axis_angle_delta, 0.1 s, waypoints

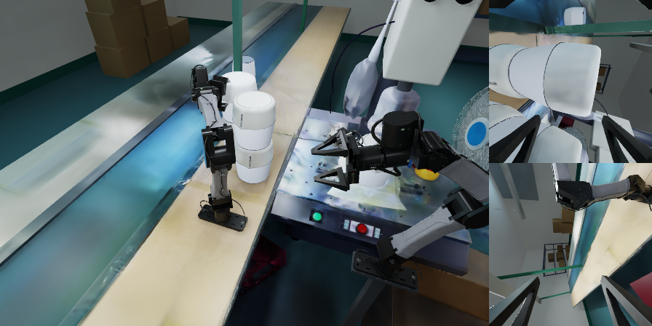R -91 -13 477, -29 93 -24, 11 -22 -97, 91. L 363 439 375, 93 -14 -34, 34 -1 94, 92. Camera -615 -27 910, 70 28 -65, 36 -93 0

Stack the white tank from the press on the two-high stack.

right position: 0.0 0.0 0.0; rotation: -0.46 0.87 -0.16 0.4; gripper: 9.2
left position: -1.9 -0.1 3.2; rotation: 0.96 -0.28 0.09 6.9; gripper: 9.2
